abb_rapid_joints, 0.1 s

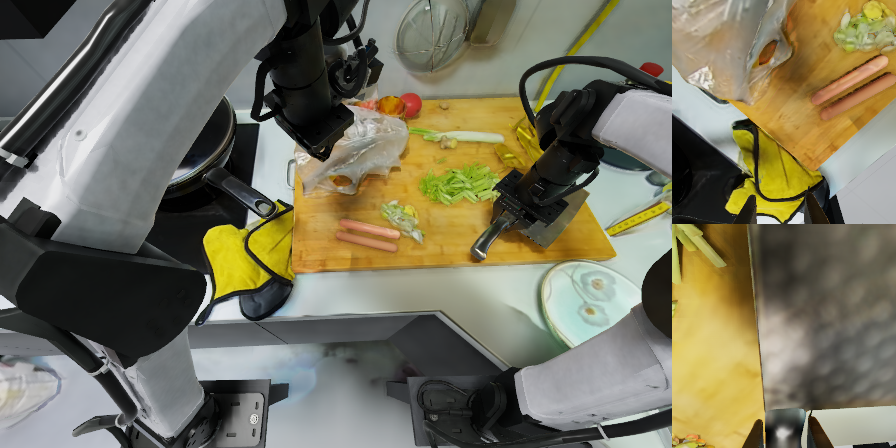R joints -16 106 81 -70 -1 35, 309 -312 85, -7 4 -100, -77 -64 3, 22. L joints -29 116 133 -95 0 20, 354 35 244, 19 -8 -98, -74 -66 -9, 25. Camera 58 10 546, 48 -1 -87, -2 -100 0
T_ROB_R: MoveAbsJ [-15.6,105.7,81.1,-70.4,-0.6,34.8], vmax, fine, tool0;
T_ROB_R: g_MoveTo 22.5;
T_ROB_L: MoveAbsJ [-29.4,116.4,132.6,-94.8,-0.4,19.8], vmax, fine, tool0;
T_ROB_L: g_MoveTo 25.5;

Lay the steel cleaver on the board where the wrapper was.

T_ROB_R: MoveAbsJ [-10.9,105.9,85.3,-70.7,-0.6,54.5], vmax, fine, tool0;
T_ROB_R: g_MoveTo 0.0;
T_ROB_L: g_MoveTo 25.3;
